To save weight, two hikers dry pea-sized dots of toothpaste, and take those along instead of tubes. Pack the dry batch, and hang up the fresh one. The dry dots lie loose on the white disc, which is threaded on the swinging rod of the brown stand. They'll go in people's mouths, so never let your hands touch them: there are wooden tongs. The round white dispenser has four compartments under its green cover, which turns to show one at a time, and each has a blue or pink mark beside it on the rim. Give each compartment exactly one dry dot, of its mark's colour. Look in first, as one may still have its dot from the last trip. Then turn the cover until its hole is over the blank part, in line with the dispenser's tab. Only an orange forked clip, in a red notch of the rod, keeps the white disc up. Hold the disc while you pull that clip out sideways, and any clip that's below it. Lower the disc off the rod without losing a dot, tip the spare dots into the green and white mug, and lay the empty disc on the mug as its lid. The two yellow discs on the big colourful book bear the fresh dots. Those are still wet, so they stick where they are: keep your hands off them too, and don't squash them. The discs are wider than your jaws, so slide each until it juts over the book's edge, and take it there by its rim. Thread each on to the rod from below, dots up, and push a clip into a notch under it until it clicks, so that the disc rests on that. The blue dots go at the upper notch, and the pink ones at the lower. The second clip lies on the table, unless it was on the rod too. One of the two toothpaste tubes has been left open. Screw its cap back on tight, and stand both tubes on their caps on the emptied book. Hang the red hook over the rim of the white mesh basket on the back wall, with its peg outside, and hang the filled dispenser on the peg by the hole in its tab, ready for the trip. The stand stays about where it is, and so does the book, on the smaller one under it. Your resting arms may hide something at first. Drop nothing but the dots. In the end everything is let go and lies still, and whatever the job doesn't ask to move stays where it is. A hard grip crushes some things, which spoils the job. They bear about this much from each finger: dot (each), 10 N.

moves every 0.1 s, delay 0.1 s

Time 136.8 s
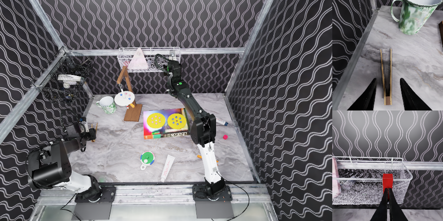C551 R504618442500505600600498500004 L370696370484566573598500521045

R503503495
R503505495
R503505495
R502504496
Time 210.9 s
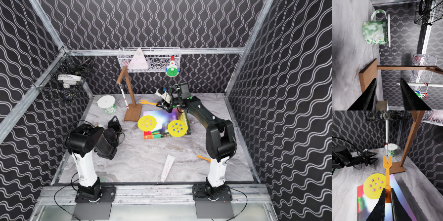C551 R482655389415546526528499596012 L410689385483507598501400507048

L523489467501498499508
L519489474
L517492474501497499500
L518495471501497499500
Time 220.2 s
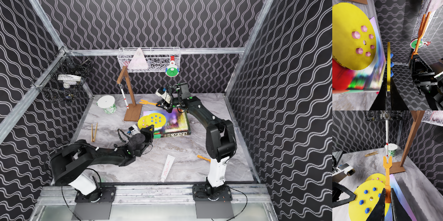C551 R482655389415546526528499596012 L472675362534521592508402519005

L475482500503506497496
L477484498503508497496
L475488497502509498496
L465490497501510499496
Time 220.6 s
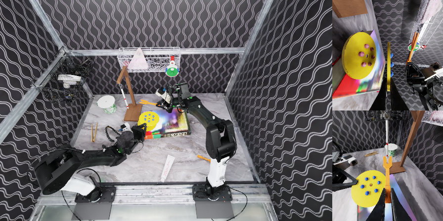C551 R482655389415546526528499596012 L461673364538520590508402518005

L475488498502507498496
L480489495503509498496
L478494494502511499496
L467495495502510499496
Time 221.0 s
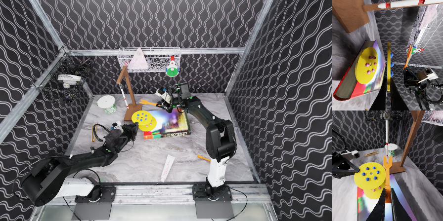C551 R482655389415546526528499596012 L449672365541521589508402519005

L477491496503508499496
L482491493504511498496
L480495492503512499496
L468497493503511499496
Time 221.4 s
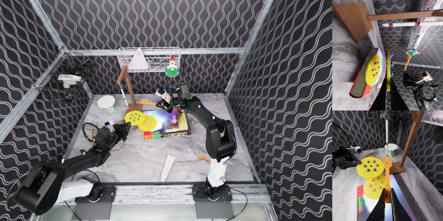C551 R482655389415546526528499596012 L437673366544522587509402520005

L480493493504510499496
L486496492504513499496
L484500492504514500496
L473506493504513500496
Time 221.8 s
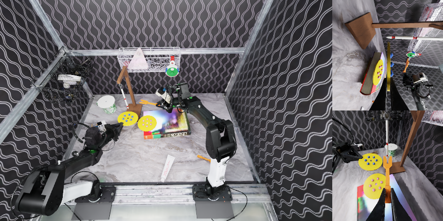C551 R482655389415546526528499596012 L426674366548522585508403521005

L483503494504511500496
L491504497506515500496
L493506503507517500496
L485510509507516501496
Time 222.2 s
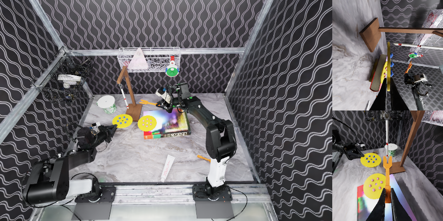C551 R482655389415546526528499596012 L416681366553525581508403525005

L493502522510515501496
L507492532513516502496
L513488531514515502496
L516485529512511502496
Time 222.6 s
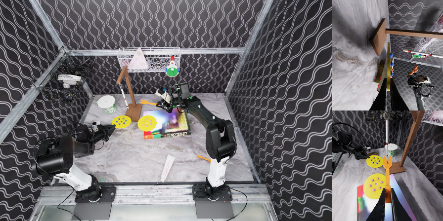C551 R482655389415546526528499596012 L411689374561526575509404526005

L518484527510508502496
L518484528509505501496
L515486527507503501496
L510489524506501500496
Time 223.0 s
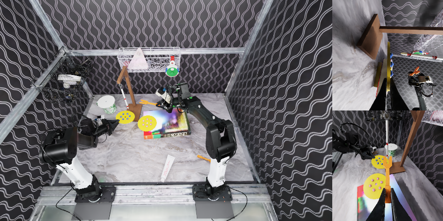C551 R482655389415546526528499596012 L416688383566523571512403520005

L506489517505500500496
L506489515504500500496
L506489514504500500496
L507489515504500500496
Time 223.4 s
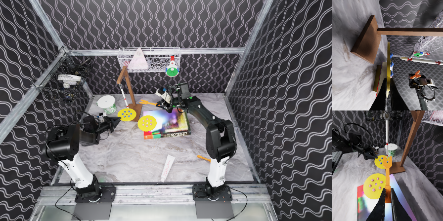C551 R482655389415546526528499596012 L417688388566522572513402518005

L507492513
L506493512
L506492512
L506492512
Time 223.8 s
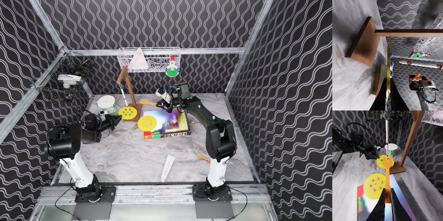C551 R482655389415546526528499596012 L418687391566522572513402517005

L506492509
L505493506
L504493504
L504493504
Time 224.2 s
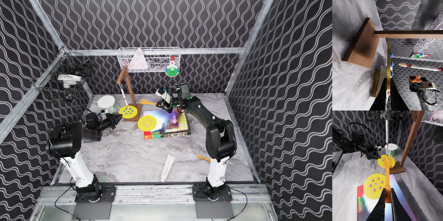C551 R482655389415546526528499596012 L418687393566521572513402517005

L504493504
L503493503
L501495502
L500496501
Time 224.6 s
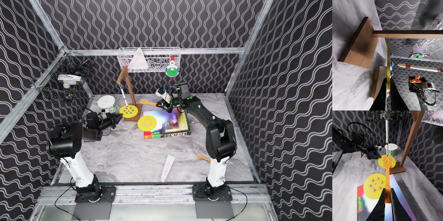C551 R482655389415546526528499596012 L419686393566521572513402517005

L500497501
L500497501
L500497501
L500498500
